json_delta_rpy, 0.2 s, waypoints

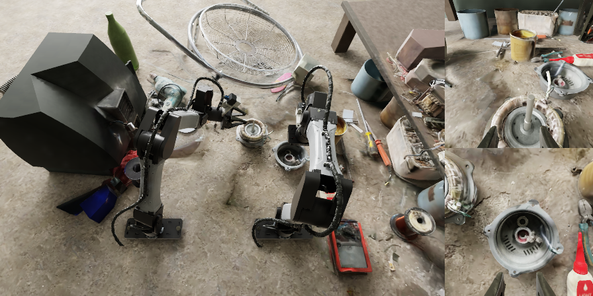R 283 -285 163, 33 -1 -94, -5 -100 -1, 31. L 409 -97 132, 1 -97 -23, -100 -2 1, 39. Camera -196 -26 920, 51 1 -86, 1 -100 -1

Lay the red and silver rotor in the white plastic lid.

{"right": {"position": {"x": 0.0, "y": 0.0, "z": 4.3}, "rotation": {"roll": -0.1, "pitch": -0.7, "yaw": 0.1}}, "left": {"position": {"x": -4.4, "y": -6.7, "z": 2.0}, "rotation": {"roll": -1.0, "pitch": -0.1, "yaw": -3.0}}}
